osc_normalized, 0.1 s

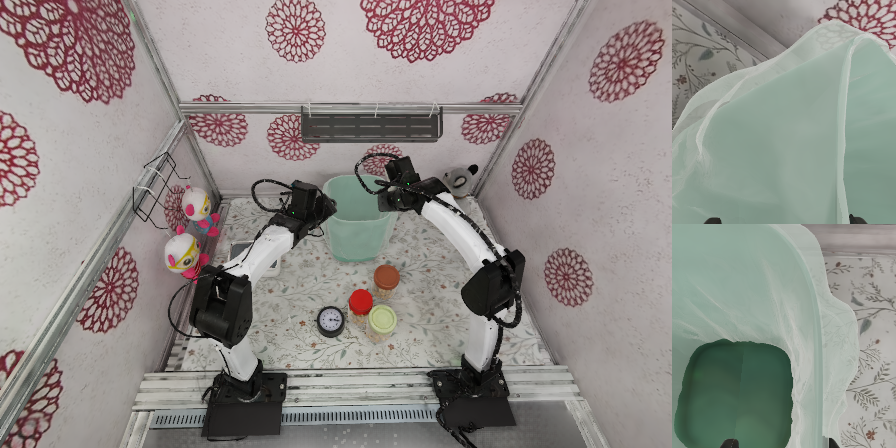R 476 -102 257, 63 13 -77, 10 -99 -9, 35. L 470 89 238, 75 -41 -53, 11 -70 70, 54. Camera -137 76 901, 63 -2 -78, -2 -100 1

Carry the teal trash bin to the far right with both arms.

[0.000, 0.000, 0.000, 0.000, 0.000, 0.000, 0.27, 0.000, 0.000, 0.000, 0.000, 0.000, 0.000, -0.16]
